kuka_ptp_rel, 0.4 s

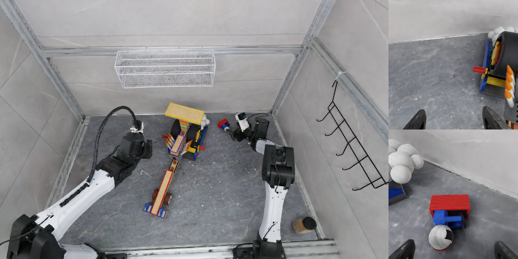R joints -10 138 91 17 -42 -20, 612 -297 45, 74 54 -39, 58 -81 -3, 80. L joints -29 84 66 -18 -21 -13, 407 149 223, 83 -5 -55, -8 -100 -2, 58. Camera -67 -30 912, 61 -4 -79, -5 -100 2

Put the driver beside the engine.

R: PTP_REL {A1 0.02, A2 0.14, A3 0.12, A4 0.09, A5 0.00, A6 -0.01}
R: GRIP(80.6)
L: PTP_REL {A1 0.11, A2 0.96, A3 -3.15, A4 3.65, A5 0.07, A6 0.09}
L: GRIP(59.0)
